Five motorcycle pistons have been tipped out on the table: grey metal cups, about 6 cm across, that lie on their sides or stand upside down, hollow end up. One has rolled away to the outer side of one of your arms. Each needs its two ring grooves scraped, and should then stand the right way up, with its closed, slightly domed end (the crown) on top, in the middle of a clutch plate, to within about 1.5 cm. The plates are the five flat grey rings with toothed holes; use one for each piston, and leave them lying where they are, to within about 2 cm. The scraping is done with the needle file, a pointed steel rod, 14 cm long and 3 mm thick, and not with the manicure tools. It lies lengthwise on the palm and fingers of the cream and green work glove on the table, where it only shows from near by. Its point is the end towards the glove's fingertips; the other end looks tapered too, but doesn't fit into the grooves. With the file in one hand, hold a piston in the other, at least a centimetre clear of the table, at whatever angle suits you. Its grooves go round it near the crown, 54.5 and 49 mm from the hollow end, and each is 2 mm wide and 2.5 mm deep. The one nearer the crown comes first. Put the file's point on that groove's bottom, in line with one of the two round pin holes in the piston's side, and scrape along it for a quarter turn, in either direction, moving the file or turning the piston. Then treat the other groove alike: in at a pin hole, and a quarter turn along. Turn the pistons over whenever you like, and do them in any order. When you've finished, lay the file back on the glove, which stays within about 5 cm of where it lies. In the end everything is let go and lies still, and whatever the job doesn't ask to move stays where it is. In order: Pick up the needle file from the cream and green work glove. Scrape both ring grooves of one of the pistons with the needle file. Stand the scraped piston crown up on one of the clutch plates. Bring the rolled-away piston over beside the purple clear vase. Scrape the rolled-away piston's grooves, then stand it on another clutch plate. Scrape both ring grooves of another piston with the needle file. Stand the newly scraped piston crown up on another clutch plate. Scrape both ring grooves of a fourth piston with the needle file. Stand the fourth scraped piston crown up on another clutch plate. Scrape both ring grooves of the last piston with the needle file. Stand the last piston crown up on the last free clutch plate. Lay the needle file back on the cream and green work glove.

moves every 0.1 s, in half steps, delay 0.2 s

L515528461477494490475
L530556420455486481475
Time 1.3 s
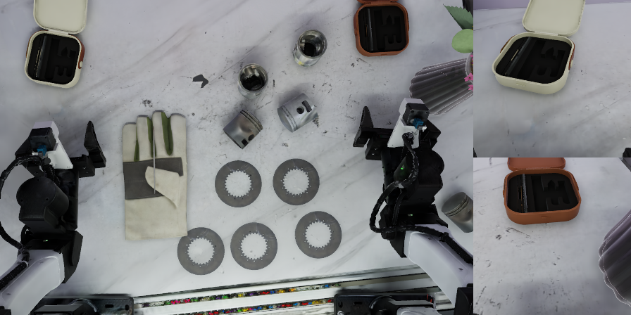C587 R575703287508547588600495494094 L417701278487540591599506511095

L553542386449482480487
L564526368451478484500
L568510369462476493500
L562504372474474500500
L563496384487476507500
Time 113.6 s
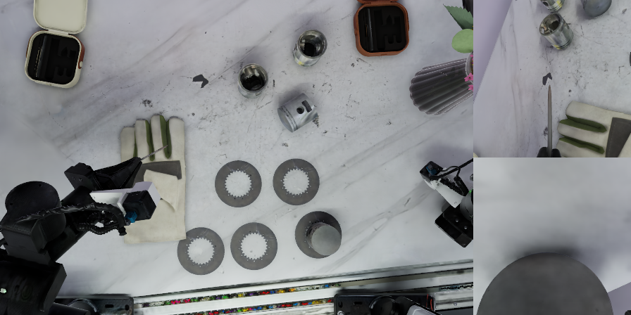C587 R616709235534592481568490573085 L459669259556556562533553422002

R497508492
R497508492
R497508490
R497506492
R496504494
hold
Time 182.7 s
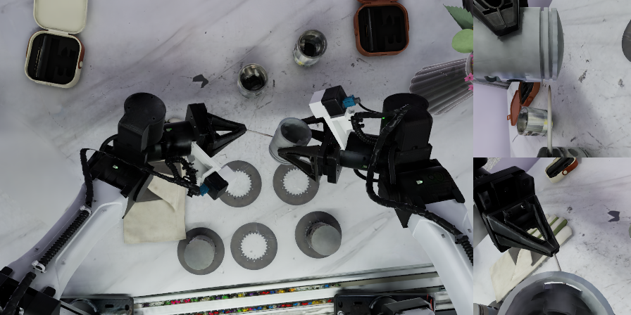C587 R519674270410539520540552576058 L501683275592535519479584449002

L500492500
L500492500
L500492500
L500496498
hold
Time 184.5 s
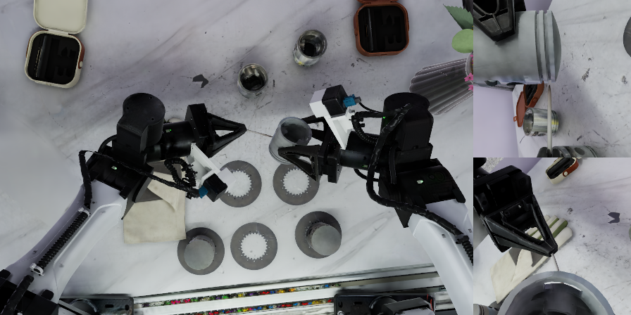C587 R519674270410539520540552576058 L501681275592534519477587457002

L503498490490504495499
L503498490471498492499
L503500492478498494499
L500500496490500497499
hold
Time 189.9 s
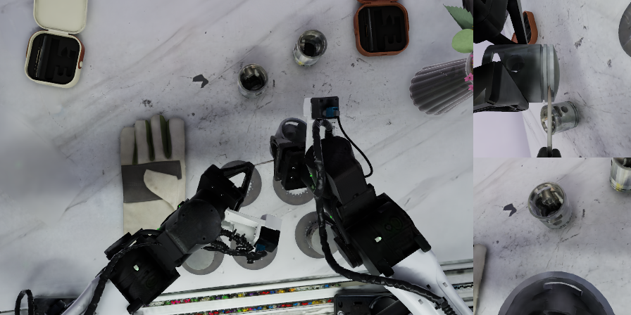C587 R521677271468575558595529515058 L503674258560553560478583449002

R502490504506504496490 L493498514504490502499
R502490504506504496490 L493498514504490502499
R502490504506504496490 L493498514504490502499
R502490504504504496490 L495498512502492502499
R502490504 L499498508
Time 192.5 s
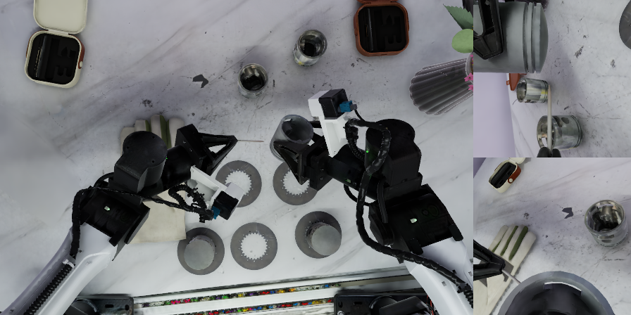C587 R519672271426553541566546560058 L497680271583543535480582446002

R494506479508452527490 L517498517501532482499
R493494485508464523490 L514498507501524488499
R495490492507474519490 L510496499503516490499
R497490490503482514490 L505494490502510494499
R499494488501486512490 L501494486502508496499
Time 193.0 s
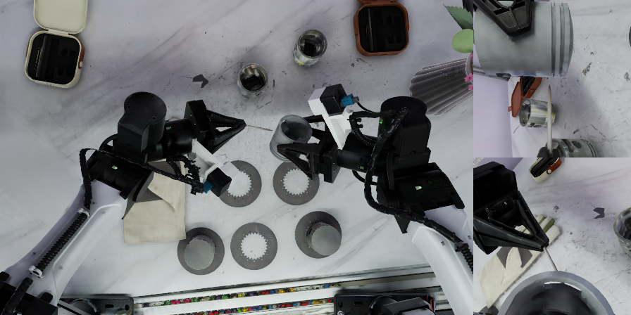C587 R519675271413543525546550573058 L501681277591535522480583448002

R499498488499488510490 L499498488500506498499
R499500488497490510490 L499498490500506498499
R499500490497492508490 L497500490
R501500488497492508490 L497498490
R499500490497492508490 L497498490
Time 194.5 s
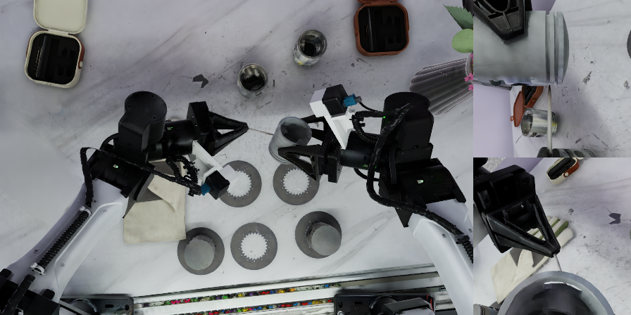C587 R519674270410539520539552576058 L502681275592534519480584450002

L500496502
L500496502
L500496502
L500496502
hold
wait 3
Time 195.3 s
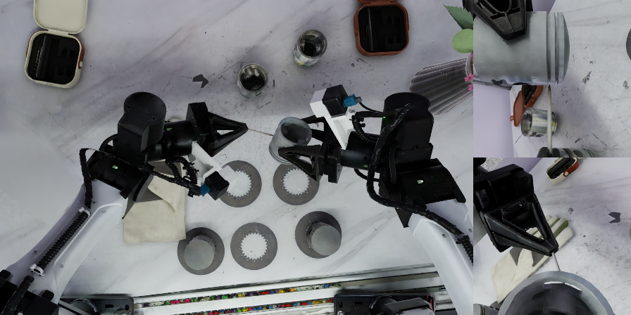C587 R519674270410539520539552576058 L502681275592534519480584450002

L500498498508504501499
L502496494516510501499
L502496494514510501499
L502496494510508501499
L502496494496504498499
L502498494486500495499
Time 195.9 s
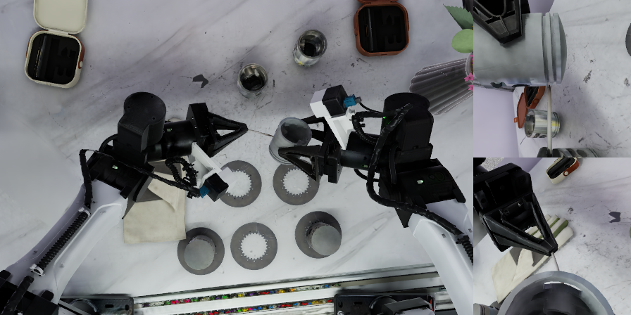C587 R519674269410539520539553575058 L502681275592533519478586455002

L502498496486498495499
L502498498488498497499
L502500500492498497499
hold
hold
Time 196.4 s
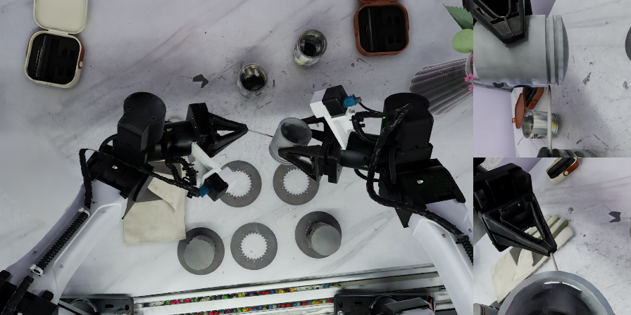C587 R519674270410539520539553575058 L502681274592533518479585451002

hold
R500498504 L503496492
R500498506502502498490 L505494486496502500499
R500500506502504498490 L503492486498500500499
R501500508500506496490 L503492486
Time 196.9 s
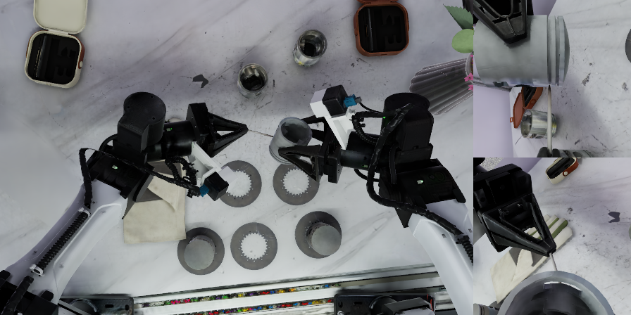C587 R519674270410539520540552576058 L502680274592533518480584450002

R501502508498512494490 L501494488500496502499
R501506508497516490490 L501496488500492504499
R502506506495520490490 L501498486501488508499
R502508502493522487490 L501500486501486510499
R496508500491524487490 L501504486501484512499
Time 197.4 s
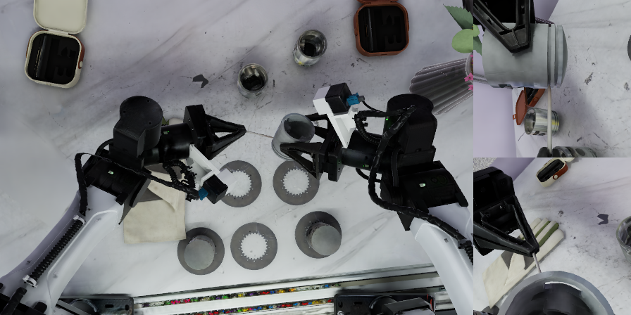C587 R521674272414542527547550573058 L501678273592534522481584450002

R494508498491524487490 L499508488499482512499
R496510498491524487490 L499510488499482512499
R498512500491524487490 L499510488499480512499
R500512500491526487490 L499508488499480514499
R500512500491526487490 L499508488499482514499
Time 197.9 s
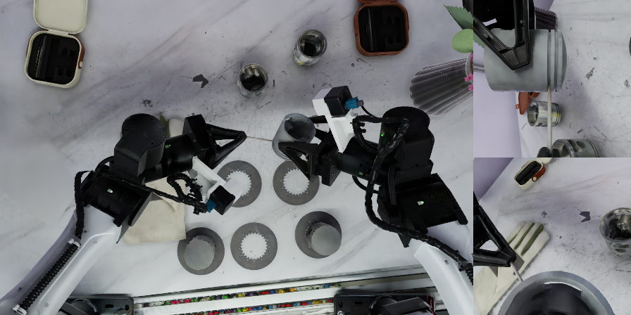C587 R520673272421549537560547564058 L501676270588538531481585451002

R500512498489526487490 L501508488499482514499
R500512498489526487490 L501510486499482512499
R500514498489526487490 L501512486499480512499
R500512498489526487490 L501510486499480512499
R500508500491526487490 L501506488501480512499
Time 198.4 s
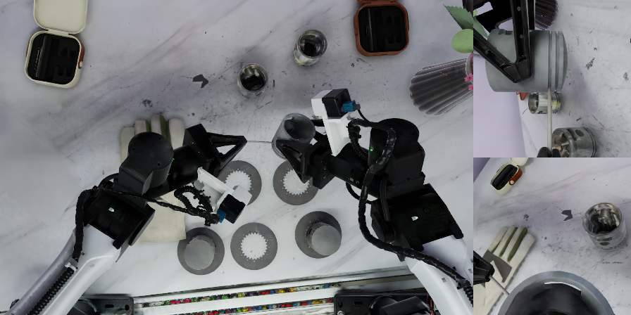C587 R520674272431556546572544553058 L501675268581543540480584450002

R500504500491526487490 L501504488501482512499
R498502502493526487490 L503502488503482510499
R498498504493526487490 L503498490503480510499
R500494504495526488490 L503496492503480510499
R500492504495526488490 L503492492505480508499
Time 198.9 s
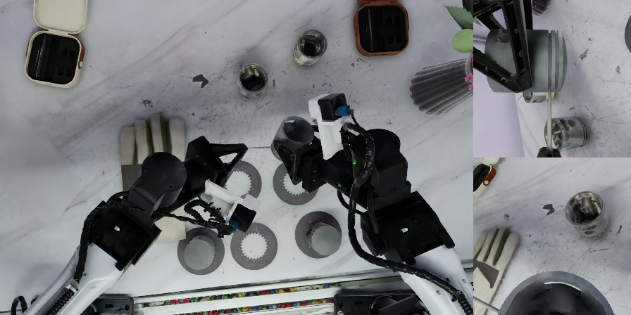C587 R521676271443564552582540540058 L501675265573548548479583448002

R500490504497526488490 L505492492505480508499
R500490506497526488490 L505490492505480508499
R498490506497526488490 L507490492505482508499
R497488508497526488490 L509488493505482508499
R495490510497524490490 L508486495506484506499
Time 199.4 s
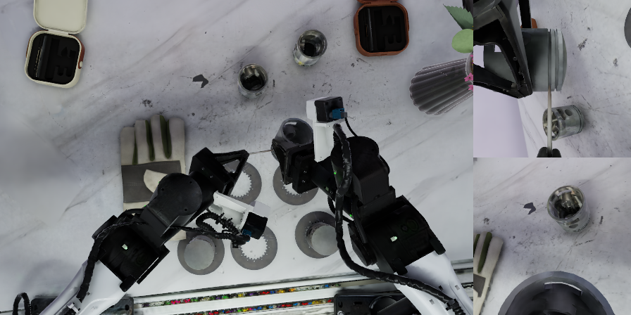C587 R521676270456570557590534527058 L502674262565551556479583448002

R493492512499522492490 L510486495504486506499
R489492513500516496490 L510488497504488504499
R487492511500512496490 L512488497504492504499
R487490513502508498490 L514488499
R485490513502506500490 L514488499
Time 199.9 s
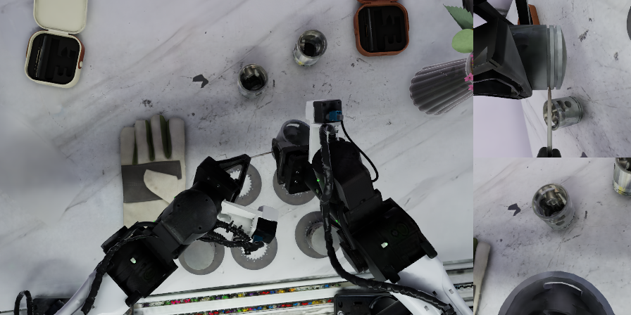C587 R521675270466574558594529517058 L502673261558553562479583448002

R489494511502506500490 L512490501
R493496510502504498490 L510492503502498500499
R495498510502504496490 L508492505
R497500510502504494490 L506492504
R497500510502504494490 L506492504
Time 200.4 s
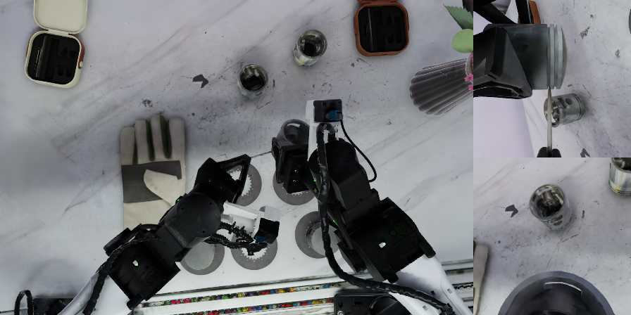C587 R521675270468574559594529516058 L502673261557553563479583448002

R497500510502504494490 L506492504
R497500510502504496490 L506492504
R497500510502504496490 L506492504
R497500508 L506494504
R498500506 L506494504
L506498504
L504498502
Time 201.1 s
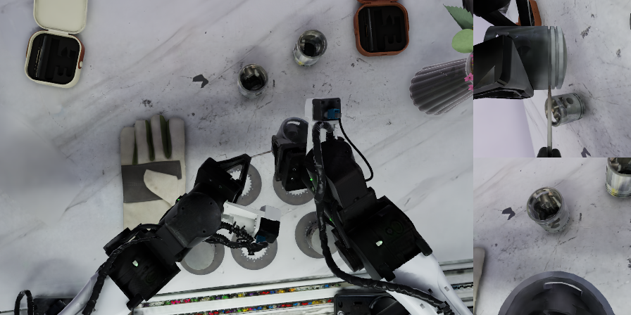C587 R521675271470574560595527514058 L502672261557553563479583449002

L504500502
L504498502
L504498502
L502498502
hold
hold
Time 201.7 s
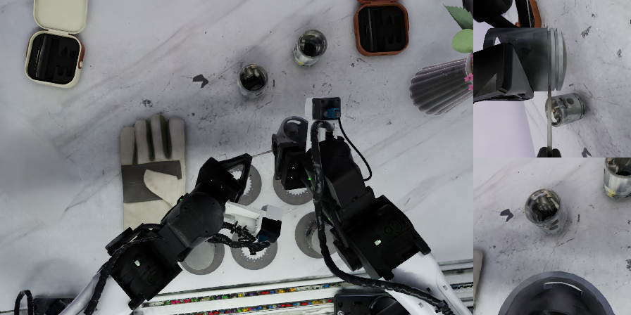C587 R521675272471574561596526514058 L503672261556553563479583449002

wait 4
R502496502500502500490 L486510495498498504499
R506494506502504498490 L473524486493498510499
R506494506 L445510458487498507499
R506494506 L417496428484500505499
R533518488488492473490 L383492429465490487499
R562540473472480448490 L368500446448480472499
R593558463456466424490 L355526481437470461499
R616568455443458411490 L356550491429468456499
R628570452432452413490 L374556492435472459499
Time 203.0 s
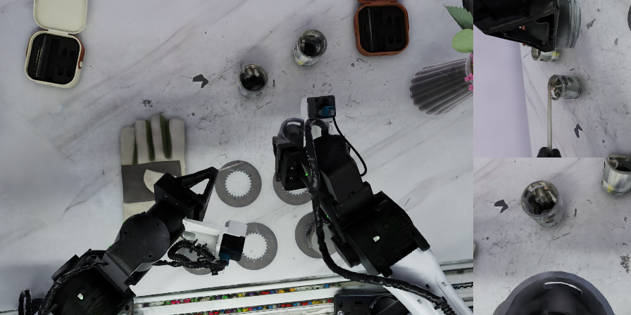C587 R524678270477582553597514520058 L483663257557550565499579439002

R630568448424448416490 L394546492445476460499
R629562444417442428490 L429538487460484469499
R627558439411440435490 L447534486471488480499
R625554439406440447490 L476532478479498488499
R621550443403442457490 L490530473483502493499
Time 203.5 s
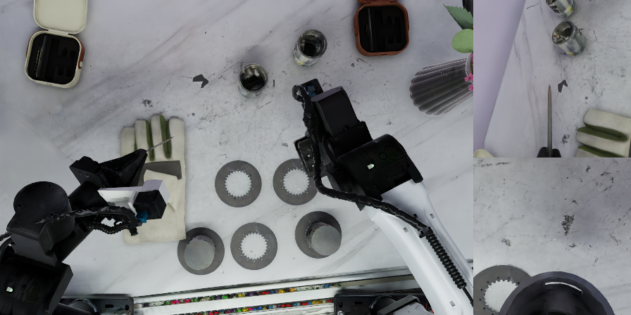C587 R541690270507599516587486547058 L460666263554552566532560427002

R604554450416454468490 L498532472484504497499
R588558455430466477490 L500532472486504499499
R562546449447480484490 L498530474486504499499
R542534451463490487490 L498530474486504499499
R532512454473494490490 L498526478488502499499
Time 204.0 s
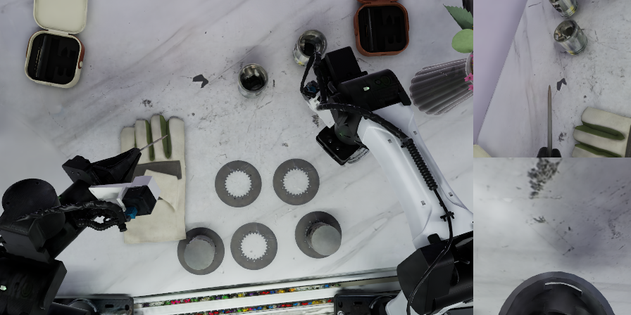C587 R555704270522596483572496570058 L459666262555552565533558426002

R528502454477496490490 L497518486492500501499
R530500452475498490490 L499510492
R530500450475498490490
R530500450475498490490
R530500450475498490490
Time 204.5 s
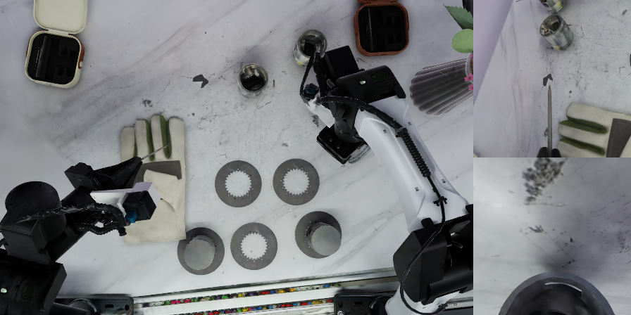C587 R555706271522596482571497571058 L459669259556555562533554422002

R530498452477498490490
R525496460479500490490
R517494467483500493490
R510492477488500495490
R503492486494500498490
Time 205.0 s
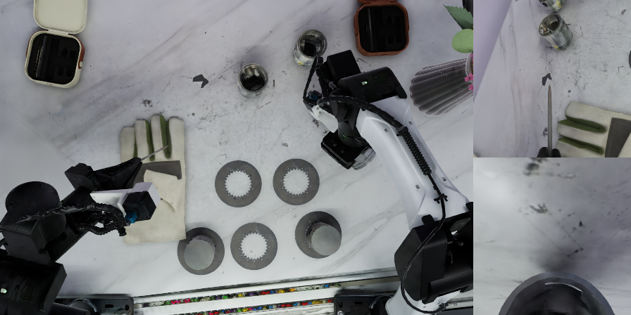C587 R558707266526593475570500571058 L459669259556555562533553422002

R500494494
R500496498
hold
hold
hold
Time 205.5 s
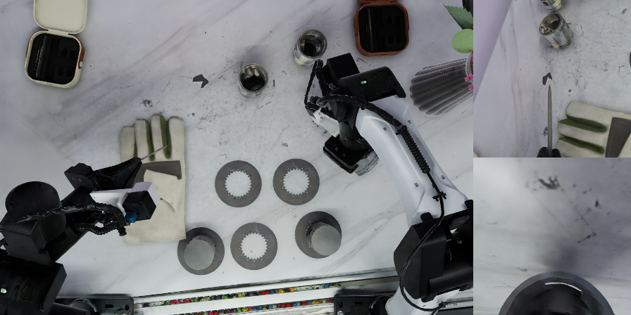C587 R559706264527592472570501571058 L458669259556555562533554422002

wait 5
R498498502
R498498502
R498496504
R498496504
R498496504
R497506508
R497518510
R497524508
R498528504
R500528498
R500524496
R500518498
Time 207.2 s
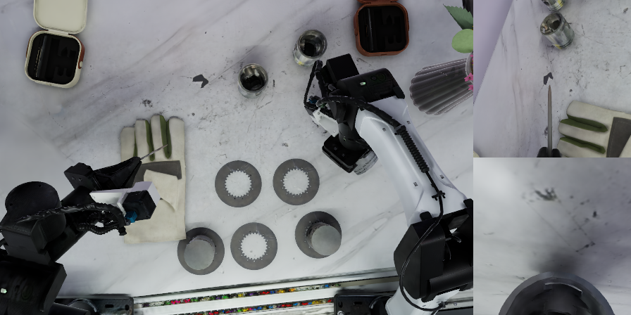C587 R559708265527592473570501571058 L458669259555555562533554423002

R500514500
R500512502498500500529
R500510500498500500529
R500510500498500500525
R500510500
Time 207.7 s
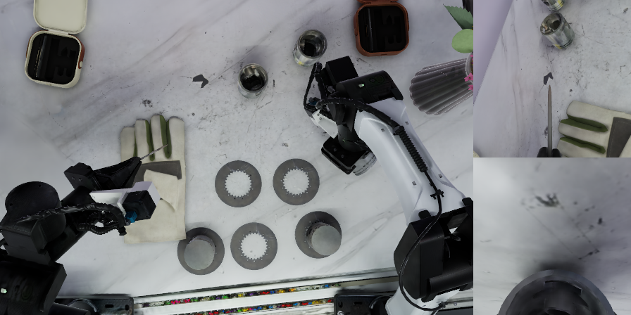C587 R559709265527592473570500571084 L458669259555555562533554423002

R500510500
R498510500
R494504506504500506500
R489500513509498513500
R482490525526496530500
R475476534543494545500
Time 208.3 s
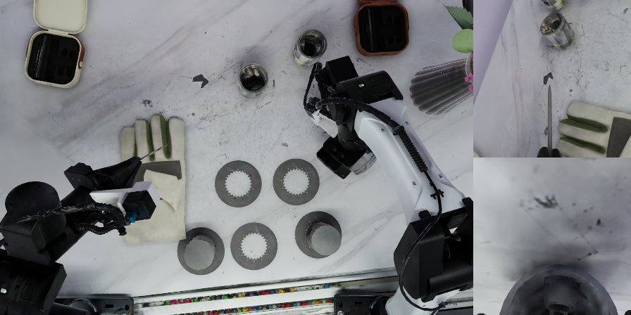C587 R559710265527593474570500572085 L458669259555555562533554423002

R475464540562496561500
R470458552577494572500
R468466552581492574500
R466470552580490576500
R466466554582488576500
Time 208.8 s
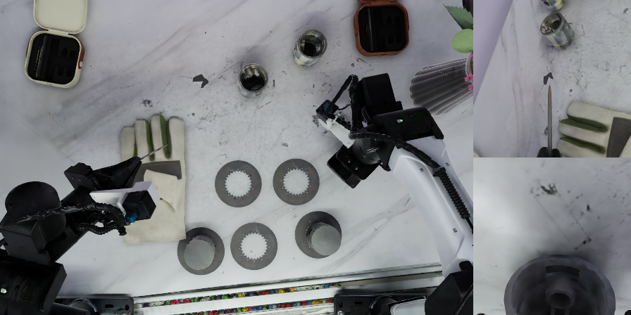C587 R560707264498600501570501571085 L458669259555555562533554423002

R466456556586486577500
R467442560591486575500
R469430560597484574500
R476426556597484570500
R482424549599484566500
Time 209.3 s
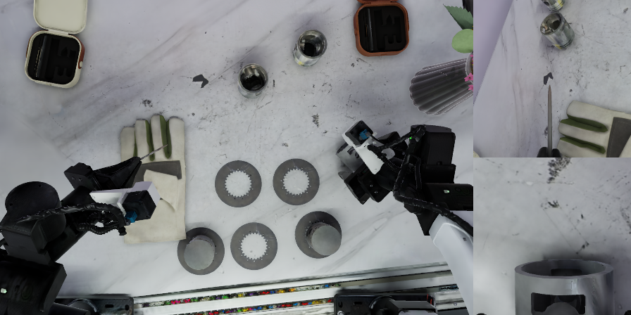C587 R559709263460584537572503570085 L458669259555555562533554423002

R485438539588486557500
R488452529577488548500
R489476517551490536500
R493488508532494525500
R495472514527494514500
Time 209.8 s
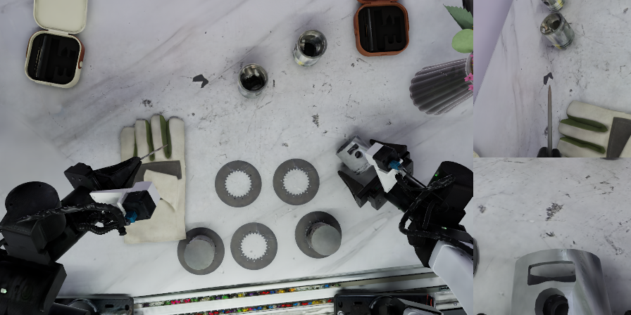C587 R559712263439551561572504569085 L458669259555555562533554423002

R495466514523494510500
R495468514519494507500
R495472510516494505500
R495476508512494505500
R496476506512496505500
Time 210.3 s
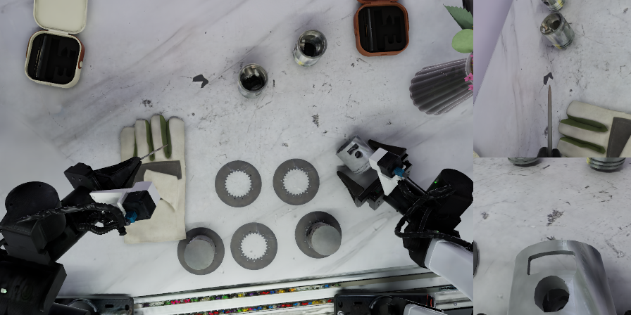C587 R559712264437544564572503570085 L458669259555555562533554423002

R496478506512496505500
R498482506510498503500
R498490502
hold
hold
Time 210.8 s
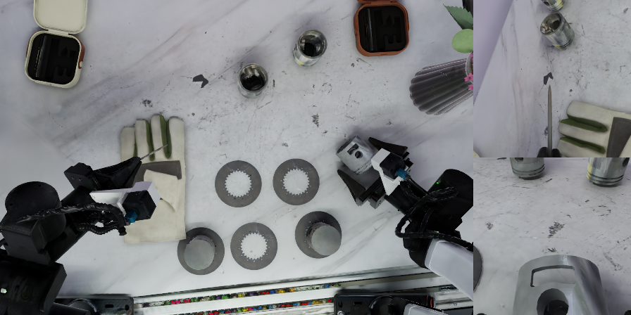C587 R558709265434539565570501571085 L458669259555555562533554423002

hold
hold
hold
R500502500498500498460
R502502500498500498460
R500502502498500500460
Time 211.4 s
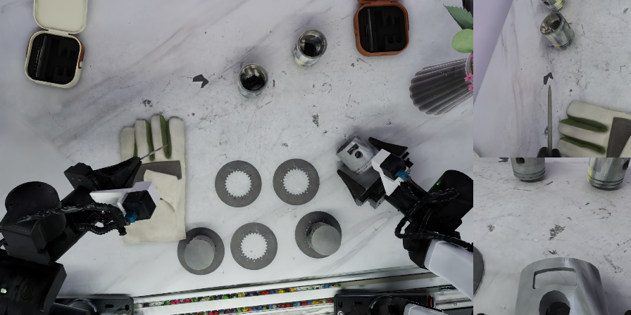C587 R558709265434539565570501571067 L458669259555555562533554423002

R500502502500500498460
R502500502500500498460
R502500502500500498460
R497490484478504504490
R495478465457506511490
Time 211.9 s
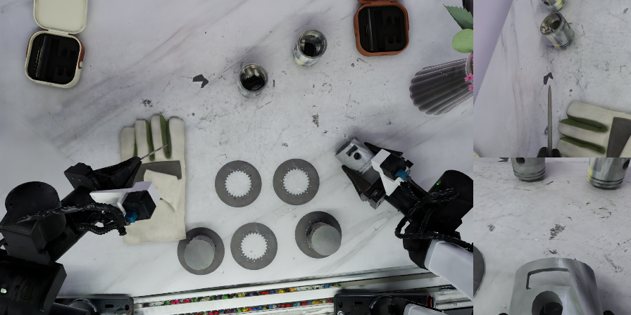C587 R558709264434539564570501571057 L458669259555555562533554423002

R462460469427508514490
R429452479400508517490
R398466476383506509490
R387486461376508501490
R391508430371514484490
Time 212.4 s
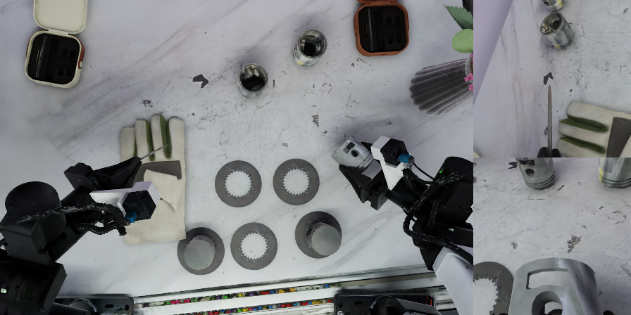C587 R549696265431554549569527567057 L458669259555555562533554423002

R397520410372516470490
R408518387379516451490
R419510376391516436490
R436506361406516419490
R455506350417514405490
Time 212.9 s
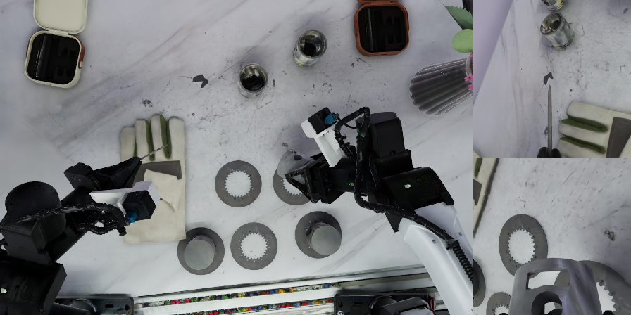C587 R523694253444583499576552540057 L458669259555555562533554423002

R474506346438510397490
R485506348454504392490
R496520373475500408490
R500532398486496425490
R515540441494498449490
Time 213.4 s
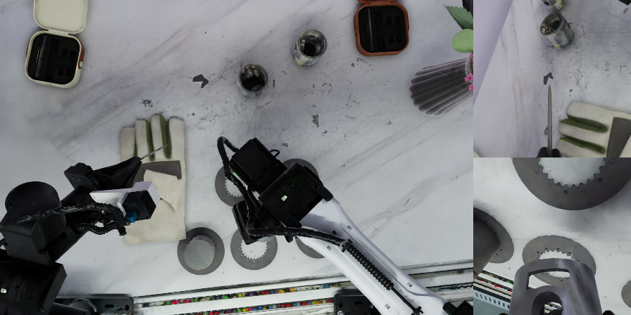C587 R506695226493594467593518532057 L458669259555555562533554423002

R518542473496500470490
R519526493497502484490
R518516497499502488490
R516512497497502488490
R518512495497502488490
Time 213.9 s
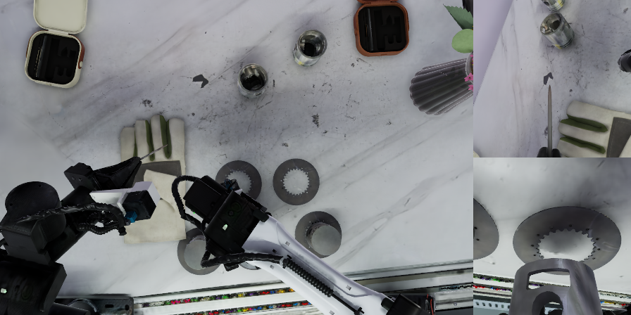C587 R506700218509593465594504534057 L458669259555555562533554423002

R518512495497502488490
R518510495497502488490
R516510495497500490490
R514504495497500492490
R512500495498500494490
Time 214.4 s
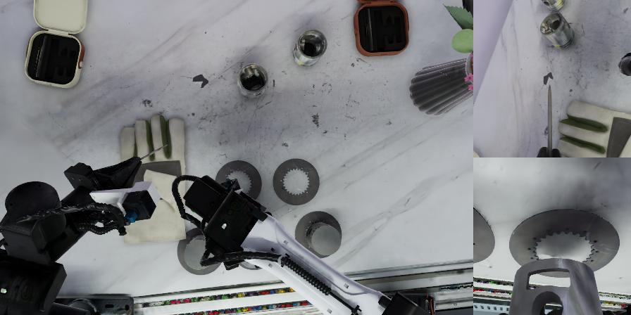C587 R506702218511593464594502534057 L458669259555555562533554423002

R508498497
R506498498
hold
hold
hold
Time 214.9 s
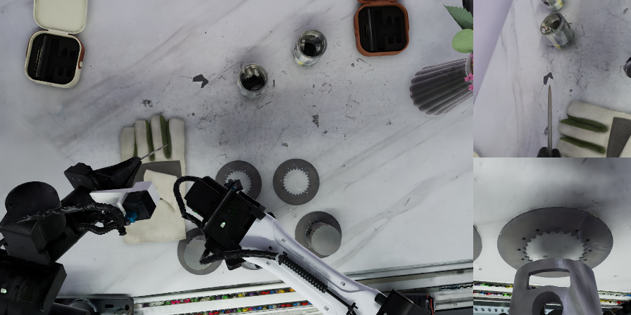C587 R508702218514592464594499534057 L458669259555555562533554423002

hold
R496514502502500502490
R492528505502500504490
R494536504
R492536505
R492530505502500504490
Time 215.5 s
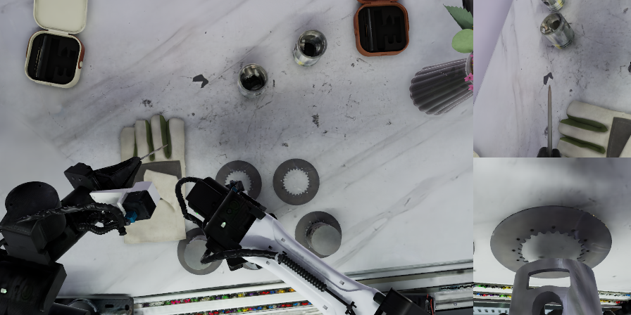C587 R509704217515592463594498534057 L458669259555555562533554423002

R490522505
R489514507
R490510505
R490508505502500504529
R492508505502500504529
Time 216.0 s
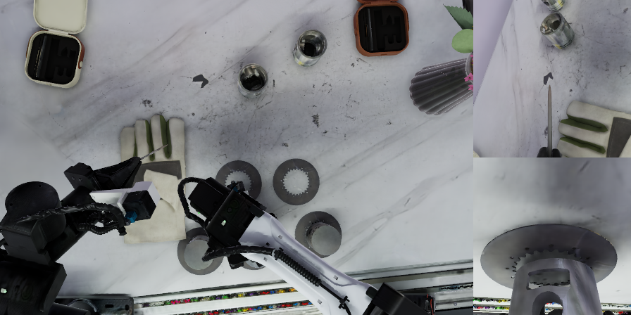C587 R509707217515592463594498533057 L458669259555555562533554423002

R492508505502500504525
R492508505
R492506503
R494506502
R498504500
